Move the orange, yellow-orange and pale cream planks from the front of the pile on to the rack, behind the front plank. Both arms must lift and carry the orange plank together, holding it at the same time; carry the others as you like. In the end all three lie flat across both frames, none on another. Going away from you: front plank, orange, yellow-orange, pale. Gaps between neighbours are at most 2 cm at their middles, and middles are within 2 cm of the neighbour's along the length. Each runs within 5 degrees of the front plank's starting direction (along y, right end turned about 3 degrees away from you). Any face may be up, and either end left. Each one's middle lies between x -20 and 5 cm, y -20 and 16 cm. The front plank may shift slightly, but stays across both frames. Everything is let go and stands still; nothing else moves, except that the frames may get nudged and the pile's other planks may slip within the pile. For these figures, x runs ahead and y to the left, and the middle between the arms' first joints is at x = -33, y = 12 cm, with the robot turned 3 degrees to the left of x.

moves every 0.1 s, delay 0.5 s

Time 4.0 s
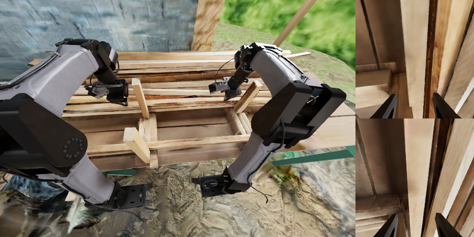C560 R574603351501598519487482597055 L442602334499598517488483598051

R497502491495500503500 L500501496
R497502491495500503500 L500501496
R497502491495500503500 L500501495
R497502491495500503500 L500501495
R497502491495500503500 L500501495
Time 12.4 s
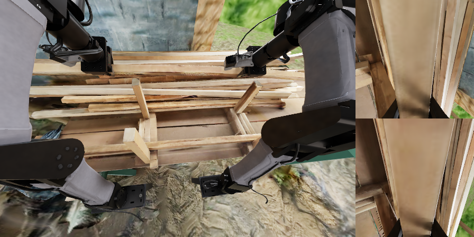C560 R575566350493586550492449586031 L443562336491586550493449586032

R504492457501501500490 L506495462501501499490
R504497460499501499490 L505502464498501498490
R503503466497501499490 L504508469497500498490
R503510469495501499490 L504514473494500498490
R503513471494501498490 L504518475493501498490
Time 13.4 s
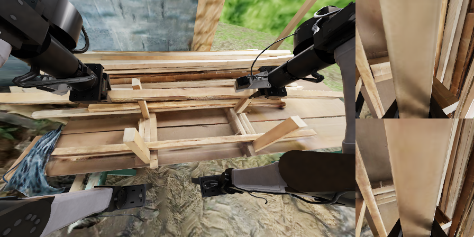C560 R580572321496595530491469595031 L447572308495595531492469595032

R499524486501501499490 L502528490499501498490
R499526491503501499490 L501529495501501499490
R498514496506501499490 L501518501505501499490
R498511499507501500490 L501515504506501499490
R498509501508501500490 L501512506507501499490
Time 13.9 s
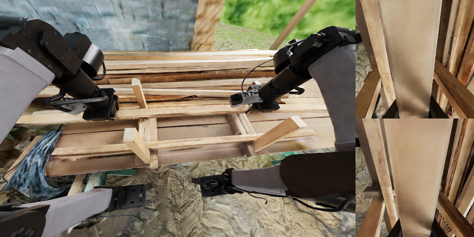C560 R581586312500600510490490599031 L449588298499600510491490599032

R498511499507501500490 L500514504506501499490
R498509499506501500490 L500511503505501500490
R498505500507501500490 L500507505506501500490
R498501500507501500490 L500503505506501500490
R498500500507501500490 L500502505506501500490
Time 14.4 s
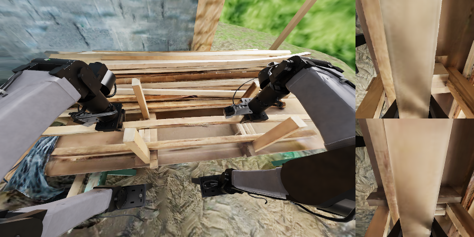C560 R581599309501600503490497599031 L449602295501600503491497600032

R498499500507501500490 L500500505506501500490
R498499499506501500490 L500500504505501500490
R498499499506501500490 L500500504505501500490
R498499499506501500490 L500500504505501499490
R498498498505501500490 L500499504505501499490
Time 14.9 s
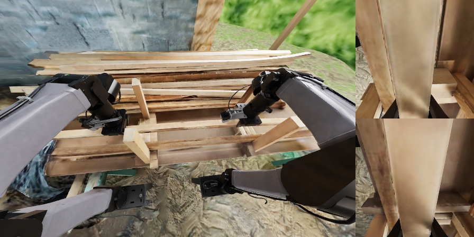C560 R582606308501600501490499600031 L449609295501600502491498600032

R498495498505501500490 L500496504505501499490
R498492499506501500490 L500494504504501500490
R498492498505501500490 L500493504504501500490
R498492498505501500490 L500493504504501500490
R498492498505501500490 L500493504504501500490
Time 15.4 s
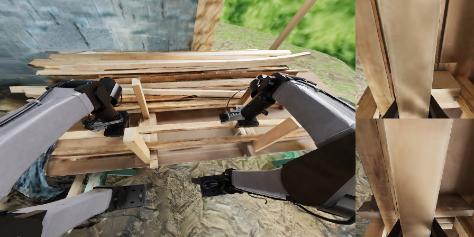C560 R581609308501600502490499599031 L449612295501600502491498600032

R498492498505501500490 L500493504504501500490
R498492498505501500490 L500493504504501500490
R498493498505501500490 L500493503504501500490
R498493500504501500490 L500494502504500500490
R499496501503500500490 L500494501
R499498502 L500496500
R499499502 L500496500
R499499502 L500496500
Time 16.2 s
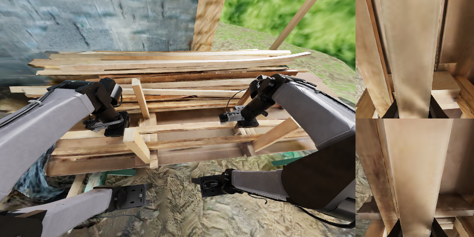C560 R581609308502600503491497600031 L449612295501600503492497600032

R499499502 L500496500
R499499502 L500496500
R499499502 L500496500
R499499502 L500497500
R499499502 L500497499
L501498499
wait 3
R500510497 L501509493
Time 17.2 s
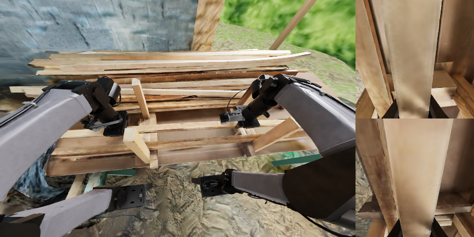C560 R581607307502600505491495599031 L449611296501600506492494600032

R500518495500498500490 L502517487499498499490
R500517495 L502518487
R502517497 L502519493
R503514500 L503519499
R503515500 L503520500
R503512499 L504517499
R503509498 L504513498
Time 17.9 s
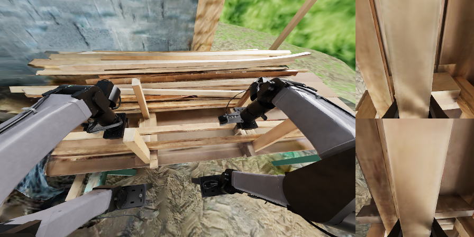C560 R580611306501600505490495599031 L448613293500600505491495599032

R503507497 L504512497
R503506496 L504511496
R503506496 L504511495
R503507496 L504511495
R503507495 L504509495
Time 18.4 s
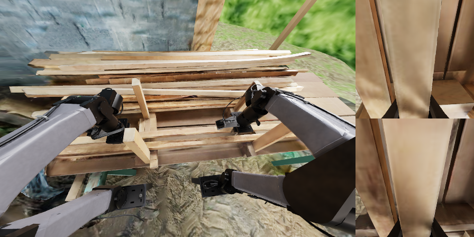C560 R580617305501600505490495599031 L448619291500600505490495599032

R502506496 L504507495
R502506496 L504507495
R502506496 L504507495
R502506496 L504507495
R502506496 L504506495
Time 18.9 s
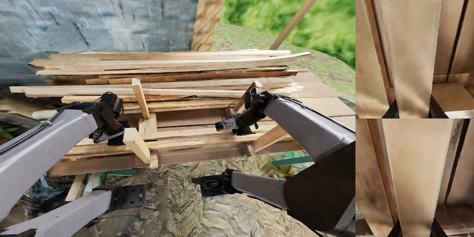C560 R580619304502600507490493599031 L448622290500600507490493599032

R502506496 L504506495
R502506496 L504506495
R502505496 L504506495497500499490
R501503499498499501514 L502504498497500499514
R499501501498499501506 L500501501497500499506
R499496501500500500500 L499496500500500499500
R499491501503500499500 L498491499502500500500
R499475500508500498500 L496475499508500500500
R499460500513500496500 L496460499514500501500
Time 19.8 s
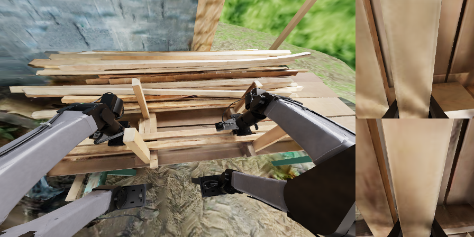C560 R580619304502600508490492599031 L448622291499600509490491599032

R494448501512500497500 L494447497513501503500
R491443504508500498500 L493441496509502505500
R480452511503500501507 L487448496504504509500
R469465514500500503507 L482460492501506514500
R469480510497501503505 L480474487498507516500
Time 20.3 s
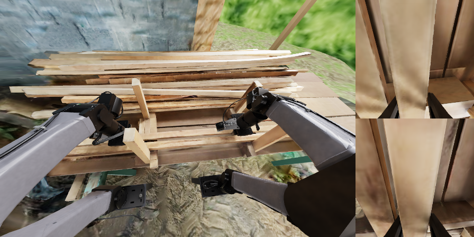C560 R581616304504599513489487599037 L450619291503599514490486599038

R468489513495503504506 L478478487498509519500
R467491517496504503506 L476477489500510521500
R465490521498504503500 L475476491501511522500
R465489522499504503505 L473474492502511523500
R466488522499505502505 L472473493502512523500
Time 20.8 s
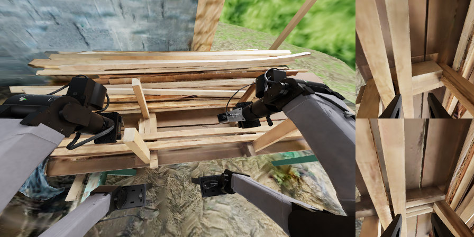C560 R573598310504596527484474595043 L448600291499596527494473596038

R466489523499504502500 L472473494502511524500
R464492523499504502500 L472474492503512524500
R464495522499505501500 L471474491503512525500
R466497520499505501500 L471475491502511524500
R465502520500505500500 L469477488501511525500
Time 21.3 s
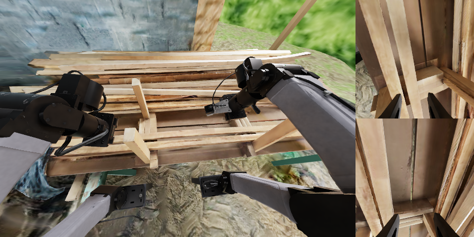C560 R560595317499597525484475596051 L444595288486595529507471596038

R465505520500505499500 L467480487501511526500
R467506520501504499500 L468482486501510525500
R465507523503505499500 L467484485500510525500
R464508525504505499500 L465484486500510526500
R464507526505505499500 L467484489501509525500
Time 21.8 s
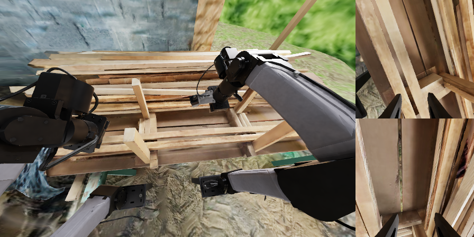C560 R545594325495597525484475595052 L437587285472588537525469592038

R463508528505504500500 L467482490502510525500
R462508529505505500500 L467480491502510526500
R464506528506504500500 L468481493502509525500
R466510528504504500500 L469480494502510526516
R472512527503504499500 L470479495502511526516
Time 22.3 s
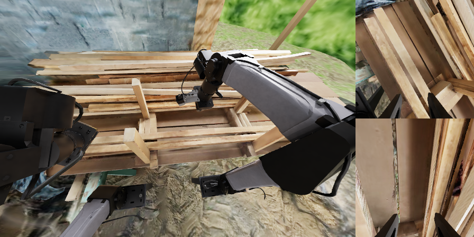C560 R531599329496597522484478596052 L430583278459580544543474587038

R476512526502504499500 L473478496503511524508
R483513523501504499500 L478478500503512522507
R488512520501503499500 L482479504502513520507
R492510518500502499500 L485480506502513518500
R493509517 L487480507503512516500
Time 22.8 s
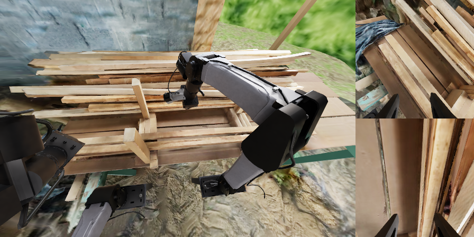C560 R518604336495597523485476596052 L419580270446566552556482581053

R494508516500502499500 L489480508503511515500
R495507513 L492481509503510514500
R496507513 L492481508503509514500
R497508513499502499500 L490481506504508514500
R497509514 L487481503504506514500
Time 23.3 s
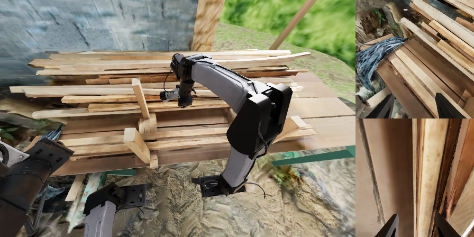C560 R515609341496598521486478597052 L413578266440558556563490577059

R497508512 L490481504503506512500
R499506508 L494481507503506511500
R498504507 L495482508503506510500
R498503507 L494482506502504510500
R498504506 L493483504502502510500
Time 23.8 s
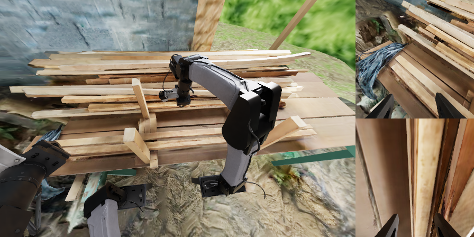C560 R513611344497598521486479597052 L411577266440553560568494573059

R498504506 L492484503502501509500
R498504506 L492483503502500509500
R498504506 L492484503502500509500
R498504506 L491484503502500509500
R498504506 L490484502502499509500
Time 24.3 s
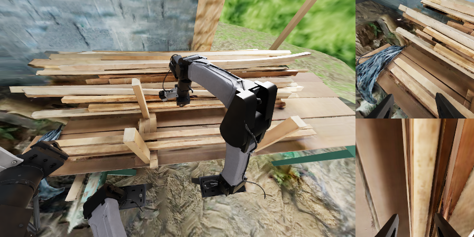C560 R513612345497598521486479597052 L411576267442551563572495570059

R499504505 L490484501502499509500
R500503504 L490484501502499509500
R500502504 L490484501502499509500
R500502504 L491484502502500509500
R500502504 L491484502502500509500
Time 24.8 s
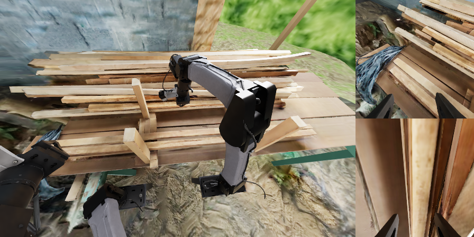C560 R513612345497598521486479597052 L411576267443551564572495569059

R500502504 L491484502502500509500
R500502503 L491484502502500509500
R500503503 L491484502502500509500
R500503502 L492485502502500508500
R501502502 L494488502502500506500
R500502502 L497492501502500504500
R500502502 L498494501
R501502501 L498495500
R501502501 L499496500
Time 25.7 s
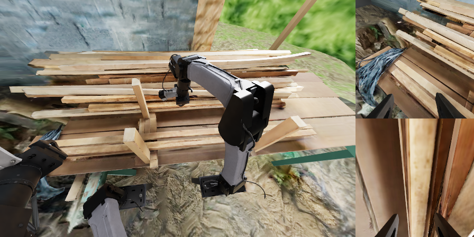C560 R513612346497598521486479597052 L410574267441548564573498569059

R501502501 L499496500
R501502501 L500497501
R501502501 L500497501
R495510508498501500500 L500497501
R491516512498501501500 L499497500
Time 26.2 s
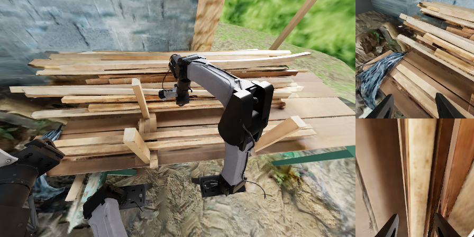C560 R513612346497598521486479597052 L409573267439546565573499569059

R490517512498501502500 L499497500
R494518505497501501500 L499497500
R495514503497501501500 L500497501
R495512503 L500497501
R496511502498501501500 L500497501
R497510501 L499497500
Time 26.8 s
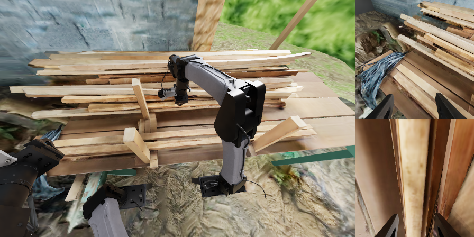C560 R511615348497598520486480597052 L409573267439546565573499569059

R497511501498501500500 L499497500
R498511500 L499497500
R498512500498501500500 L500497501
R498510500 L500497501
R498509500 L499497500
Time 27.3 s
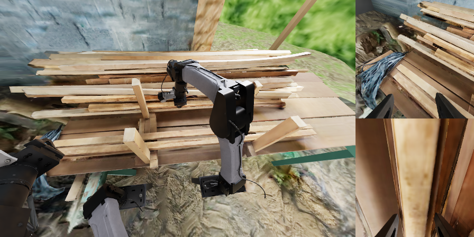C560 R511621349499599516486484598052 L409573267439546565573499569059

R498507500 L499497500
R498506500 L499497500
R498506500 L500497501
R498506500 L500497501
R498506499 L499497500
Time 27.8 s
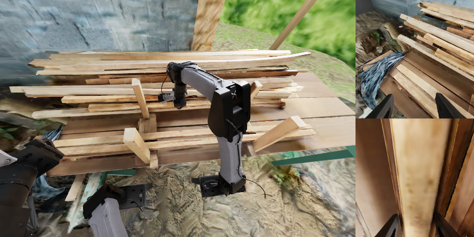C560 R511623349500599514487486598052 L409573267439546565573499569059

R499506498 L499497500
R499505498 L499497500
R500503498 L499497500
L499497500
L500497500
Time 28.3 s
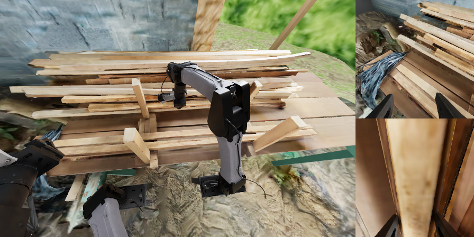C560 R511624349499599515487485598052 L409573267439546565573499569059

L500497500
L499497500
L499497500
L499497500
L500497501
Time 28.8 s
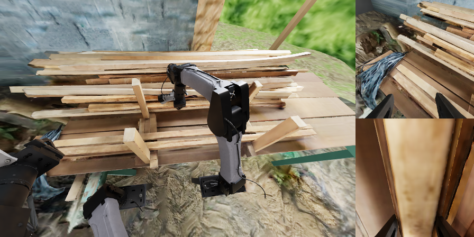C560 R511625349499599514488486598052 L409573268440546565573499569059

L500497501
L499497500
L499497499
L499497500
L499497500
L499497500
L499497500
L499497500
L499497500
R500500499499500500460 L499497500
R500500499499500500460 L499497500
R500500503500500500464 L499497500
R499500506502500500464 L499497500
R499500506502500500464 L499497500
R499497503 L499497500
R499495501502500499490 L499497500
R500488497502500497490 L500497500
R500482492502501496490 L500498500
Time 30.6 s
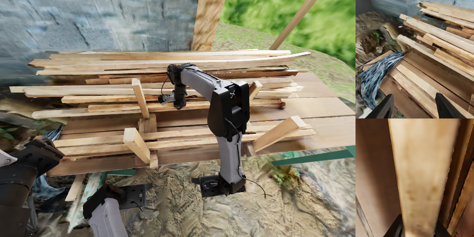C560 R511625347499599511488489599037 L409573268440546565573499569059

R501469493504501494490
R502457492504500492490
R502445494506498491490
R502436500509496490490
R504438505511493492490
R506444506511491493490
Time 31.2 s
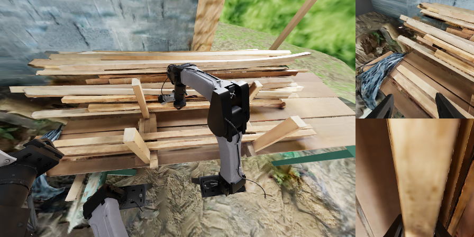C560 R511625347500599511489489599037 L409572268439545565573499569059

R506448507513489494490
R505445509516488495490
R504435510520489500490
R502422511525490505490
R501424508523492505490
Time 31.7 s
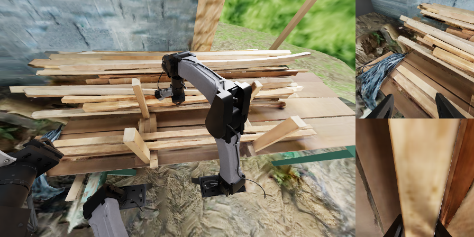C560 R509611346505599516485485598037 L409572268439545565573499569059

R501411511526496510466
R501425510521497508465
R500417514524500511465
R499424513522500510490
R500429511520500509490
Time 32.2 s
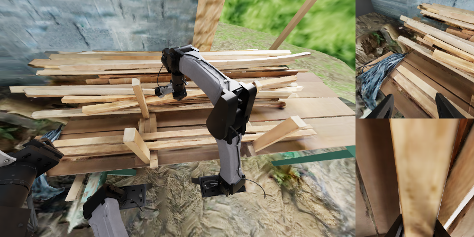C560 R510603349504596526478476594036 L409572268439545565573499569059

R501412514525503511490
R502418512524503510490
R503425510522503509490
R505416512524505510490
R505422511523505509490
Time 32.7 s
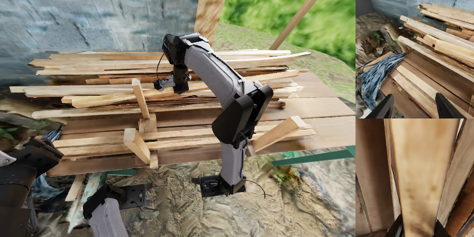C560 R509595351500594534478467592036 L409572268439545565573499569059

R505426511522505508490
R506427503522505507490
R507415496526506507490
R506417497526505506490
R507422498524505506490
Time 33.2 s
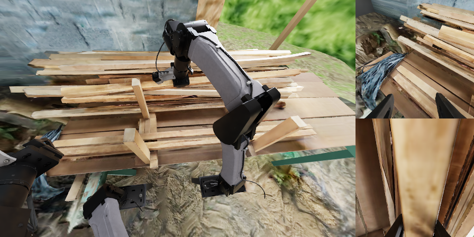C560 R508581354493589545482455587036 L409572268439545565573499569059

R505427499522503507490
R505428485520503507490
R505429470519504506490
R505431472518503506490
R505430467518503506490
